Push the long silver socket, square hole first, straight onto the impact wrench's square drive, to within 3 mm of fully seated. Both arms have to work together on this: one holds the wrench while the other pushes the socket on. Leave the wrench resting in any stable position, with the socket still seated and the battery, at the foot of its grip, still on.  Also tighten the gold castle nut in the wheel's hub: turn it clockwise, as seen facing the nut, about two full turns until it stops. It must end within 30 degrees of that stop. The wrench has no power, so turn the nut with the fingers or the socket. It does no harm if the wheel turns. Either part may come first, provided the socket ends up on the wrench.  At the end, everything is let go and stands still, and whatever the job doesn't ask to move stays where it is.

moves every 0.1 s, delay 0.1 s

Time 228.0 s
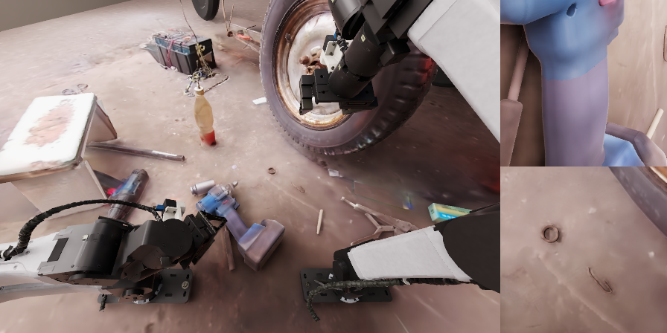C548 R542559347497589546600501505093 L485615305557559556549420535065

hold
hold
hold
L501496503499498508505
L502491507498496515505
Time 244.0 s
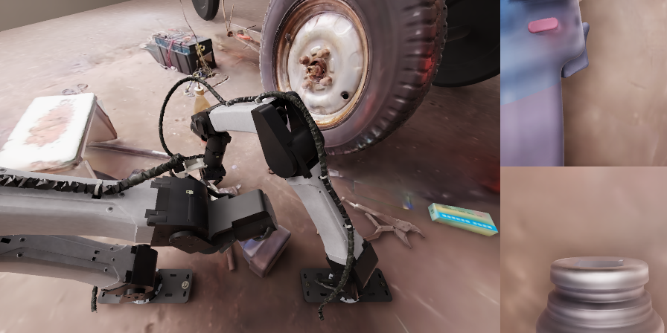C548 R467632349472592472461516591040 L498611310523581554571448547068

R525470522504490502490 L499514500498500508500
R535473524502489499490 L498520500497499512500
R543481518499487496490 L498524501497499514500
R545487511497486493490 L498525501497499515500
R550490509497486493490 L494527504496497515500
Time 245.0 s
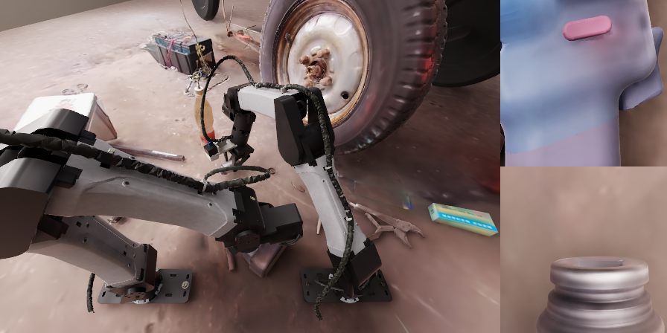C548 R487627367476593473440507580040 L498627312495587549581475553068

R540490490497491495490 L493512506498496507500
R532485489497493495490 L493510504498497505500
R527480489499495497490 L493507502499497504500
R524478486499496497490 L493505501499498503500
R523477483499497497490 L494505501499498503500
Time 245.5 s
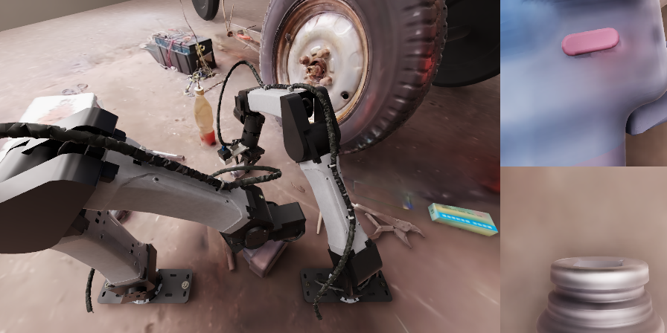C548 R497631368481593470432509573040 L497630314489587548581480556068

R521474486500497497490 L494504501499498503500
R520475488500498497490 L494504501499498503500
R520475489 L494504500499499503500
R521475488 L495502500
R520475489 L496502499
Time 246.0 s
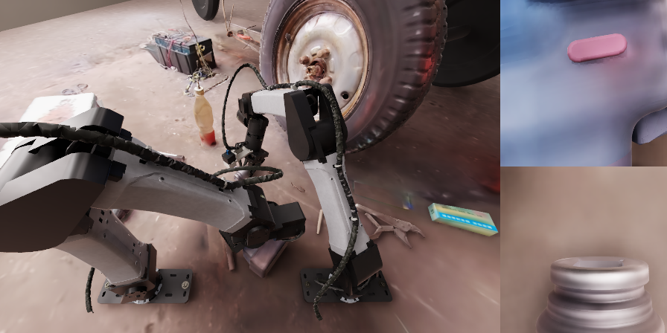C548 R501632365482593469431510571040 L497630315487587547580481557068

R517475491 L497501499499500501460
R514475493 L498501499500500501460
R513475493 L499500501501500500460
R513475493 L504500503502500498460
R513475493 L504500503502500498460
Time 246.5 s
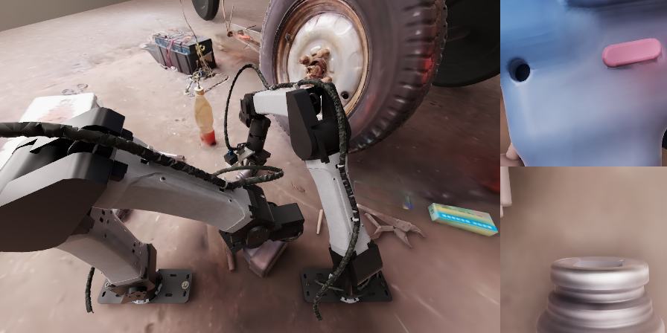C548 R502632364482593469430510571040 L495631314484588545580485558045

R512476492 L504500503502500498460
R510481491 L503500503
R507489490497499498490 L503500503
R505498491496499498490 L503500503
R503503494497499499490 L502500503
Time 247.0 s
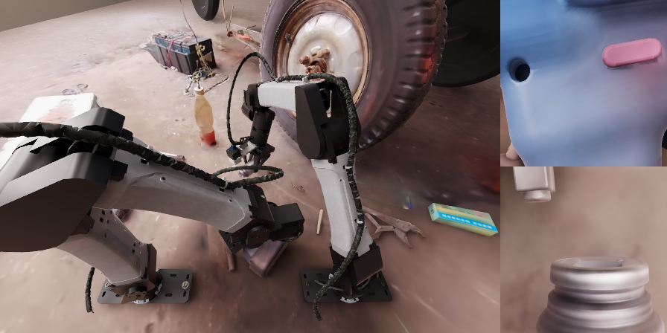C548 R505625363483594471430509571040 L495631314484588545580485558045

R501503497 L502499503
R500503499 L502500503
R499502501 L502500503
R499502501 L503499503
R499502501 L502499503
R499502501 L502499503
R499502501 L503500503
R499502501 L503500503
R499502501 L503499503
R499502501 L503499503
R499502501 L503499503
R499501501 L503500503
R499501501 L503500503
R499501501 L503499503
R499501501 L503500503
L503499503
L503499503
L503500503
L503500503
R499503497 L503500503
R500506494499498500490 L503500503
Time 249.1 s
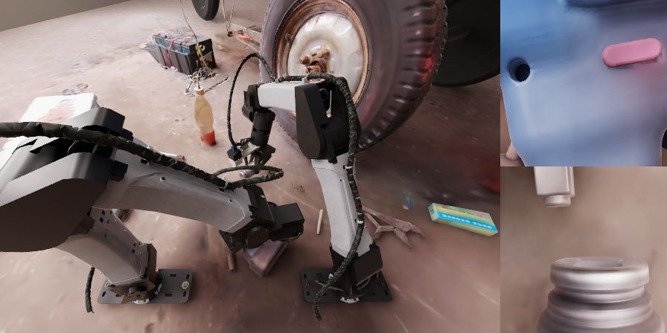C548 R505625362484594470430511570040 L495631314484588545580485558045

R500506494 L503499503
R500504492 L502500503
R499504492500497500490 L502500503
R499504491 L503499503
R499502492501497500490 L503499503
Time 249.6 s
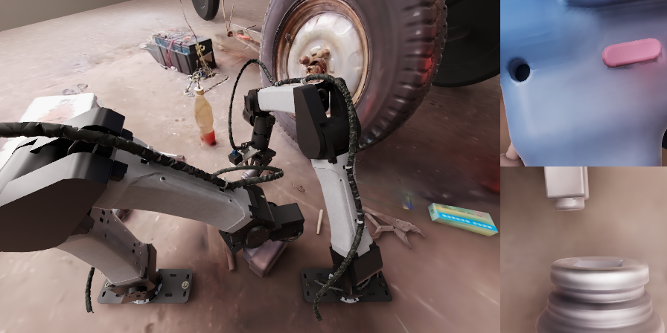C548 R506628360485593468429513570040 L495631314484588545580485558045

R499500493502497501490 L503499503
R498498493502497501490 L503500503
R497494495503497501490 L503500503
R496491498504497501490 L503499503
R496489499504498501490 L503499503
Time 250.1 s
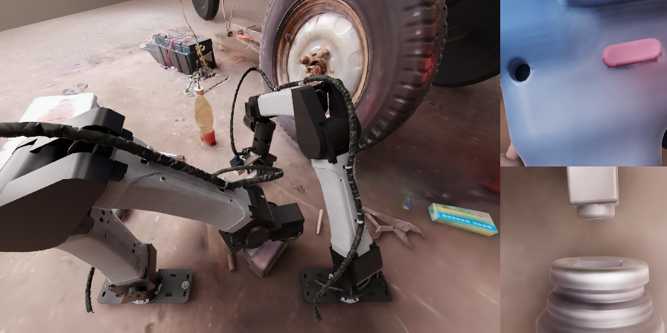C548 R507632358486593466428514568040 L495631314484588545580485558045

R496489498503498501490 L503500503
R496489498503498501490 L503500503
R496489498503498501490 L503500503
R497489499503498501490 L503499503
R499492499 L502500503
R501496500 L502500503
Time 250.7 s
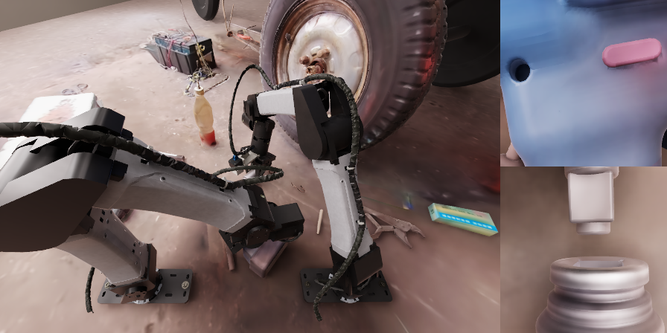C548 R506629358485594468427511567040 L495631314484588545580485558045

L503500503
R502502499 L502500503
R502502499 L502499503
R502502499 L502499503
R501502500 L502500503
L503500503
L503500503
R499501498 L502499503
R497500496499499500490 L502499503
R495500494499498500490 L502500503
R493501492 L503500503
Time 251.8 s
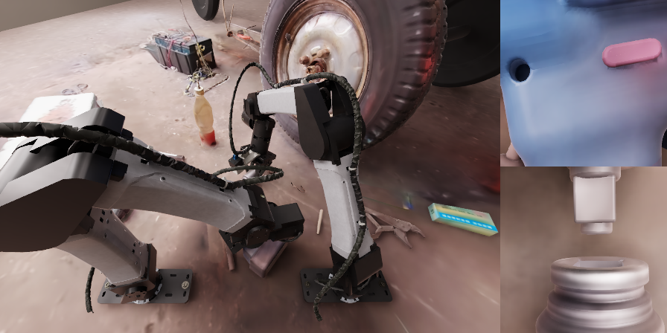C548 R506629358485594469427511567040 L495631314484588545580485558045

R494500493 L503500503
R496500495 L502499503
R498499498 L502499503
L502499503
L503500503
L503500503
L503500503
L503500503
R499499500 L503499503
L502500503
R499498500 L502500503
R499498500 L503499503
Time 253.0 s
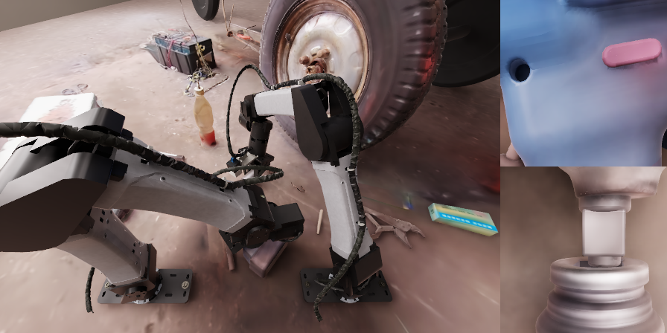C548 R504629356486594468425512565040 L495631314484588545580485558045

R498498500 L502500503
R499499500 L502500503
L503499503
L502499503
L502500503
R499499500500502499490 L503500503
R500499500499504498490 L503500503
R499499499499504499490 L502499503
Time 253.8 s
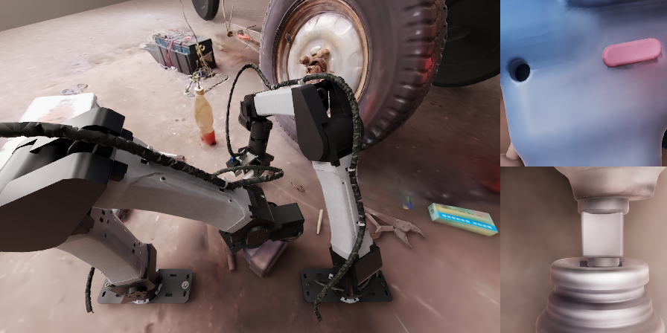C548 R504629356486594468426512566040 L495631314484588545580485558045

R498499499 L502500503
R497499498500500499490 L503500503
R497499497 L503500503
R496499497 L502499503
R497499497500500499490 L502499503
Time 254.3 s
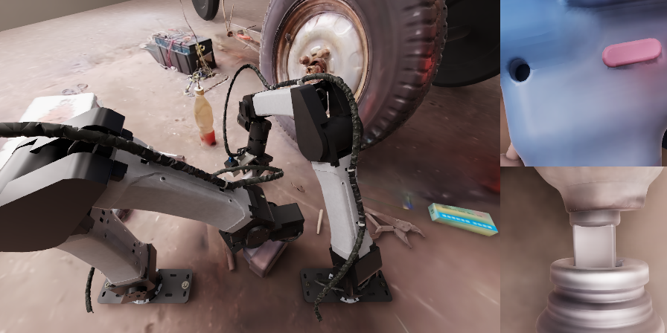C548 R503629355487594468427513567040 L495631314484588545580485558045

R498500497500499500490 L502500503
R497500497500497500490 L503500503
R496500496500495501490 L503500503
R494500496501494502490 L502500503
R493500495501495502490 L502500503
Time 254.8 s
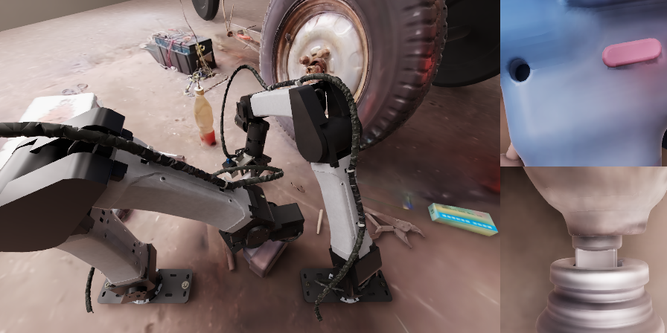C548 R502629354487594467426513566040 L495631314484588545580485558045

R493500494501496502490 L502500503
R493500494501496501490 L502499503
R493500494500496501490 L502500503
R493501494499497501490 L502500503
R493501494498497502490 L502500503
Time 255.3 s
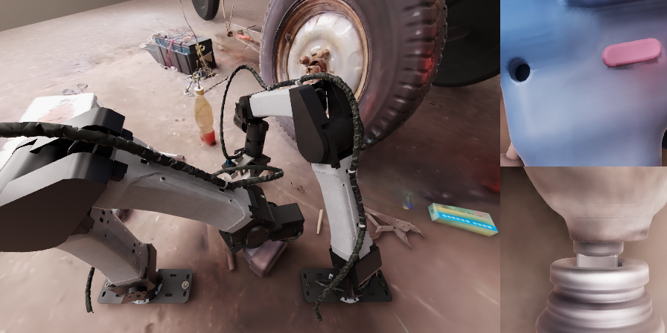C548 R502628354488594469425512565040 L495631314484588545580485558045

R493501494498497502490 L502500503
R493501494498497502490 L502500503
R494501494498497501490 L502500503
R494500494 L502500503
R494500494 L502500503
R495500494 L502499503
